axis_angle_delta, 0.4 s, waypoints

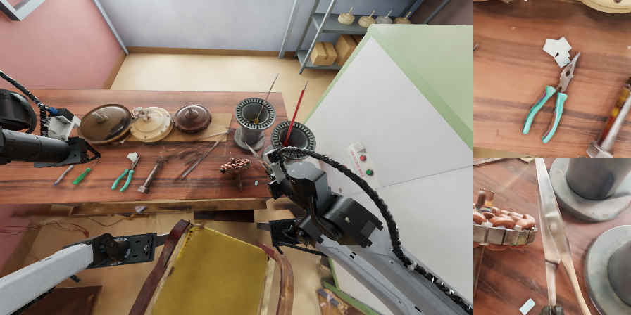R 199 -205 123, 68 29 -68, 44 -89 6, 4. L 273 349 182, 32 3 -95, 9 -100 0, 29. Camera 53 -57 588, 41 -8 -91, -9 -99 5

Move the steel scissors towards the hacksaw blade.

right position: -0.5 11.0 4.3; rotation: 0.25 0.19 -0.95 21.2; gripper: 0.0
left position: 0.0 0.1 0.0; rotation: 0.57 0.64 -0.51 0.3; gripper: 3.0
